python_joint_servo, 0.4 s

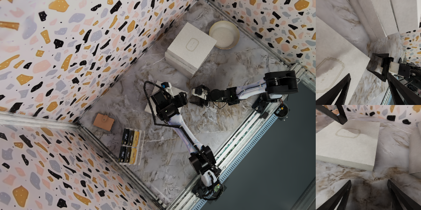R joints 42 109 39 35 12 8, 350 -38 22, 74 38 -55, 46 -89 1, 79. L joints -19 125 105 -54 42 4, 410 43 119, -2 -70 -72, -48 -62 62, 80. Camera 367 282 1164, 10 -13 -99, -79 -62 0
right.servo_j([0.733, 1.900, 0.674, 0.614, 0.206, 0.144])
right.gripper.move(0.079)
left.servo_j([-0.328, 2.179, 1.835, -0.949, 0.725, 0.067])
left.gripper.move(0.080)

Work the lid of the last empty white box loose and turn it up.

right.servo_j([0.733, 1.900, 0.674, 0.614, 0.198, 0.144])
right.gripper.move(0.030)
left.gripper.move(0.000)
